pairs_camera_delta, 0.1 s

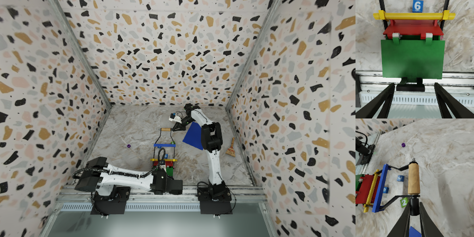R -29 81 932, -76 54 37, 0 -58 82, 18. L -87 363 715, -5 35 94, 100 1 5, 75. Camera 872, 4 -64 -76

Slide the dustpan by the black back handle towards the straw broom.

R: grip=-18 | L: position x=-4 y=-4 z=-2 rotation rx=+0.5 ry=-0.2 rz=+0.8 grip=+1
